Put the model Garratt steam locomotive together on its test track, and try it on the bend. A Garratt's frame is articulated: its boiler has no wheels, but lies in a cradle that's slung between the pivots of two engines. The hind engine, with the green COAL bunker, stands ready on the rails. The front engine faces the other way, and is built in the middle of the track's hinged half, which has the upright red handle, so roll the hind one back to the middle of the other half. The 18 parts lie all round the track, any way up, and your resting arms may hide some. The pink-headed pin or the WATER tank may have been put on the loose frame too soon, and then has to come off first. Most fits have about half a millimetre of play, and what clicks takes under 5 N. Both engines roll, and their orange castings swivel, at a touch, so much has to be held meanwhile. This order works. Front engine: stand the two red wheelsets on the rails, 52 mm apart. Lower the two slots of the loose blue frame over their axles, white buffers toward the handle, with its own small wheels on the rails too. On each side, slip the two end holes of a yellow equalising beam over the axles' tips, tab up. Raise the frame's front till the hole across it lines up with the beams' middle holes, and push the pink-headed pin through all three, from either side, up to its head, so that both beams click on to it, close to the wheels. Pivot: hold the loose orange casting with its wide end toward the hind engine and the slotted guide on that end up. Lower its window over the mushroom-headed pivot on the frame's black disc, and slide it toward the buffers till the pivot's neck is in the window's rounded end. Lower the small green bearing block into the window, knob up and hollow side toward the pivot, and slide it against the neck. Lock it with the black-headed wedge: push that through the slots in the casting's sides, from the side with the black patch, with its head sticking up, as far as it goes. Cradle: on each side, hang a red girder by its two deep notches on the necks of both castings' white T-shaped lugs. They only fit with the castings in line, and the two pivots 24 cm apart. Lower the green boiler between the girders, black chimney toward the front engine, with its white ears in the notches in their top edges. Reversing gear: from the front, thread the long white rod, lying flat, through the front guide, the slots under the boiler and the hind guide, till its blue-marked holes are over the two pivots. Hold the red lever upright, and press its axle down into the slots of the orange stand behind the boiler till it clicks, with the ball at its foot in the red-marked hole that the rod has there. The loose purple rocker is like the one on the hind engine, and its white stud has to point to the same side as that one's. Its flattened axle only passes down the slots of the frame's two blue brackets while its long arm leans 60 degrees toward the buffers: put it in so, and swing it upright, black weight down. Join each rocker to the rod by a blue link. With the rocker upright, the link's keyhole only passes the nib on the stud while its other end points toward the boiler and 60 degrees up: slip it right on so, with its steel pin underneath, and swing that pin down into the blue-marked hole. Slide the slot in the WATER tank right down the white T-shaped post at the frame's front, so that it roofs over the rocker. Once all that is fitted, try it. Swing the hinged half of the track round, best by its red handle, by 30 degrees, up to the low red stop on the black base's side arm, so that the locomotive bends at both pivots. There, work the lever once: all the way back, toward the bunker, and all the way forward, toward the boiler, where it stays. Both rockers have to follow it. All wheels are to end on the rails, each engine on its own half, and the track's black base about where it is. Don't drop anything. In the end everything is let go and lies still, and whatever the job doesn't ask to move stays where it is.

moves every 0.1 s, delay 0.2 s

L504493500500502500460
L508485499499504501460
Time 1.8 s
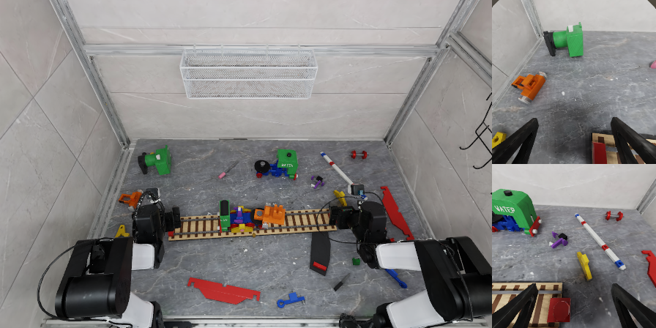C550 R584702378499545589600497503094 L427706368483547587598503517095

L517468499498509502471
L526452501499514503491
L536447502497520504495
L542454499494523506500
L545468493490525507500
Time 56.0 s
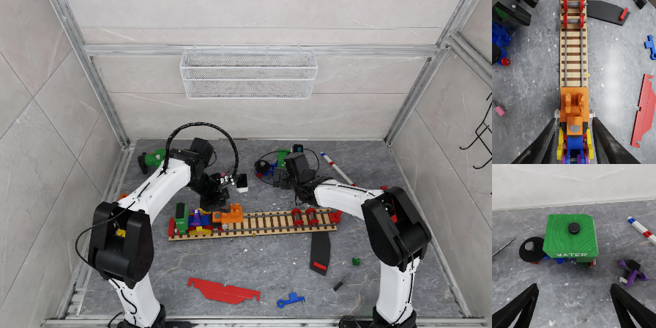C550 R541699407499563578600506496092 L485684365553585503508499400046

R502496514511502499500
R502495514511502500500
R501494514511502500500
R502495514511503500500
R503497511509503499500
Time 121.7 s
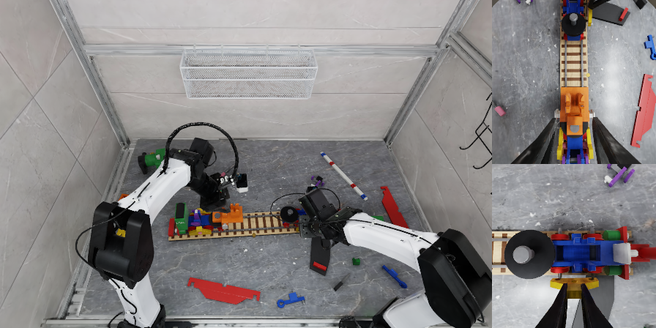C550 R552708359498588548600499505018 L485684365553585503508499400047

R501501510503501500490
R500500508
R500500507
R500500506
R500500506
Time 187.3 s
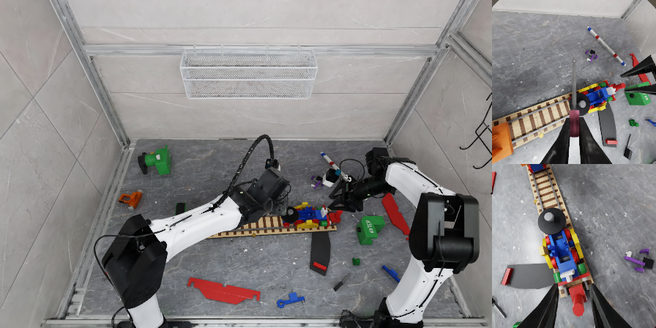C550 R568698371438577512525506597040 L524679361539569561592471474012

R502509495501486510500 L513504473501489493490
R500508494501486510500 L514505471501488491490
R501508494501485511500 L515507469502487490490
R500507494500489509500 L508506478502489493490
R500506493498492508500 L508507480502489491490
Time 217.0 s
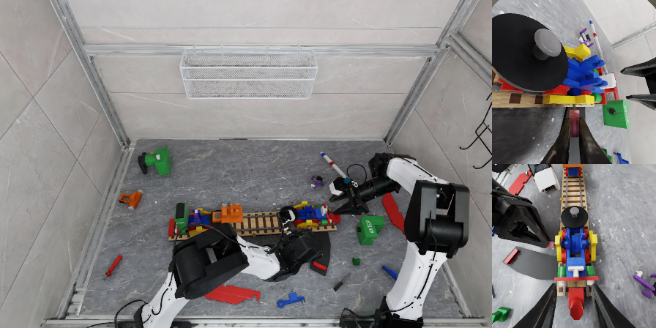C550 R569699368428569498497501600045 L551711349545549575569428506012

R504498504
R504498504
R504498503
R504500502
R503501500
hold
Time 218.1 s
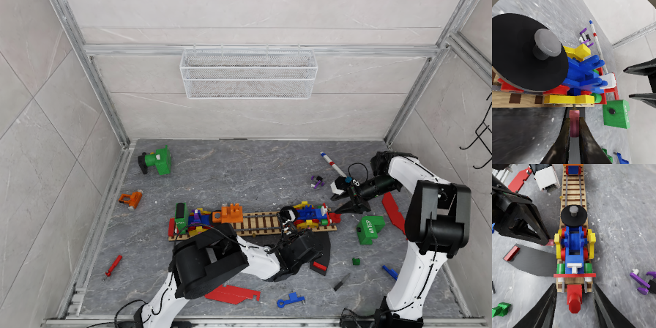C550 R571698368429570498496499600064 L551711349545549575569428506012

R480509499500501488510
R484509498500501490505
R488511500500503490500
R491512501499503491500
R492512500499503491500
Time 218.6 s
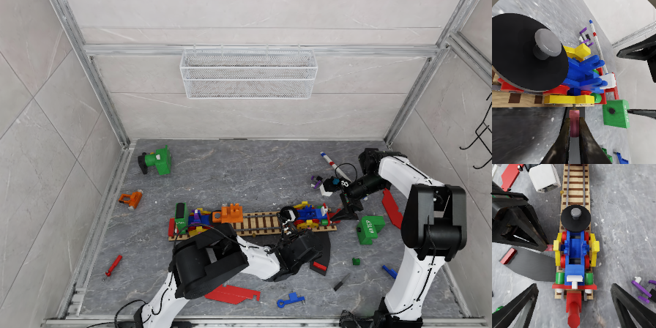C550 R565700368438578498493498600093 L552711349545549574569428506012

R490510500500503492500
R492508499500502494500
R493507500500503495500
R493507500501502494500
R492508500501502494500
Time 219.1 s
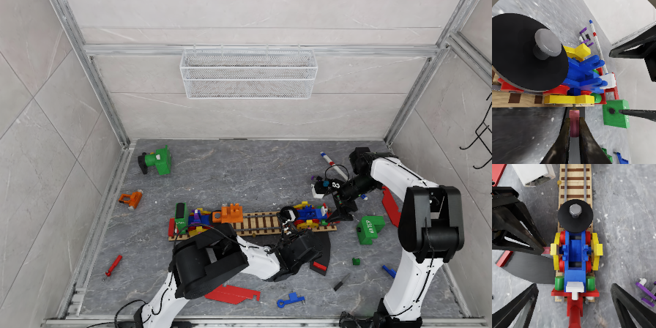C550 R562702368445583498495499600093 L552711349545549574569428506012

R493506499501502496500
R496505500500502497500
R498505500
R498504500
R498504500
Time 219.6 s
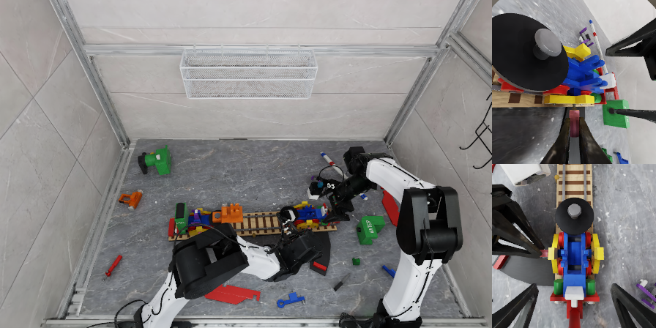C550 R561703368449586498495499600093 L552711349545549574569428506012

R497504500
R497504499
R498502499
hold
hold
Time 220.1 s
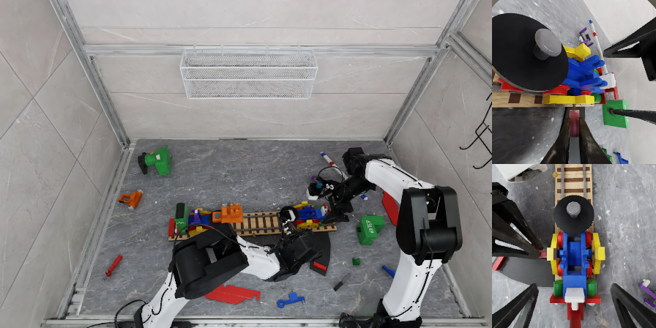C550 R560704367450587498496500600093 L552711349545549574569428506012

hold
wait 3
R498504500
R495507501
R492512501
R490515502
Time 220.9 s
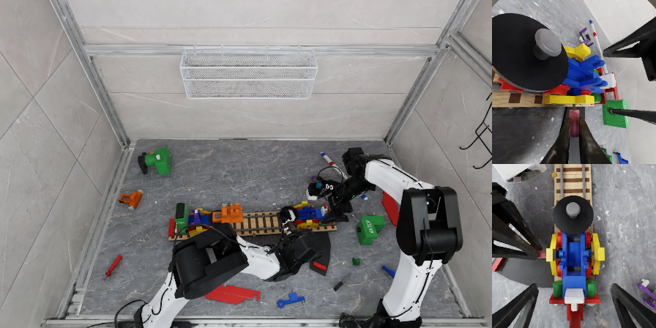C550 R560705367450586499497499600093 L552711349545549574569428506012

R491516502
R494514503
R496514503
R496515502
R495517501
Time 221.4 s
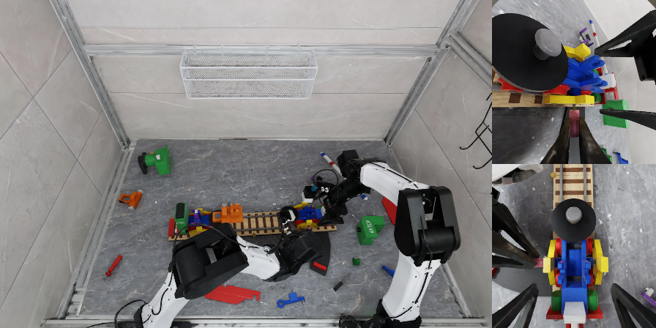C550 R557707368450586501496497600093 L552711349545549574569428506012

R494518500
R496517501
R497517501
R498517500
R498516499
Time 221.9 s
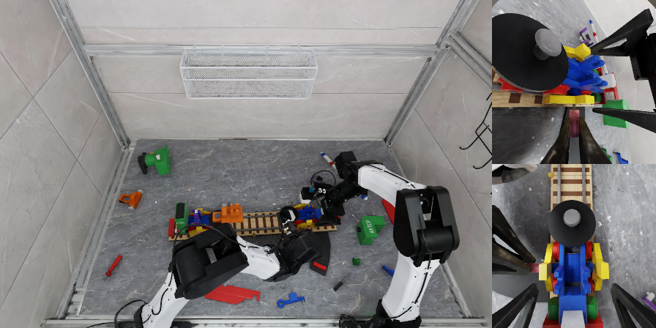C550 R555709368449586502496496600093 L552711349545549574569428506012

R499515499
R499514499
R499514499
R499514499
R500512499
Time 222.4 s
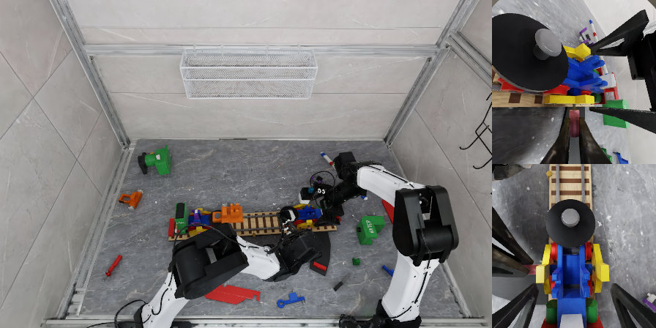C550 R555710368450586502497496600093 L552711349545549574569428506012

R500506499
hold
hold
R500499500501500500483
R501499499501500500483
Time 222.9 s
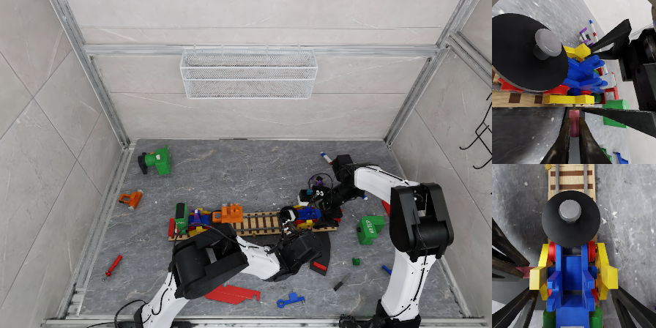C550 R555713368450587499497499600093 L552711349545549574569428506012

R501499499501500500490
R501498500
R501498499
R501498499
R501498500
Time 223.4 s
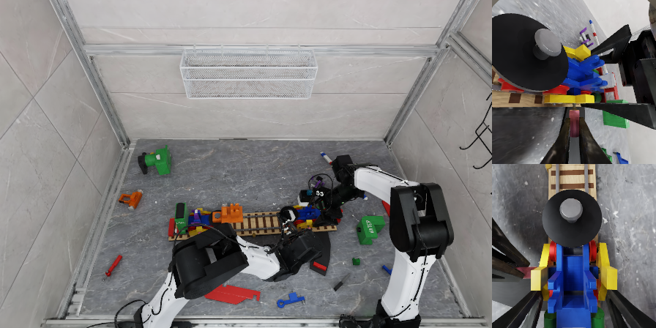C550 R555713367450587499497499600077 L552711349545549575569428506012

R501498500
R501498500
R500498500
R500498499
R500498499
R500498500
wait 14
L499499503500499504490
L498498507500499508490
L497498509500498509490
L497497511501498508490
L496497512502497505490
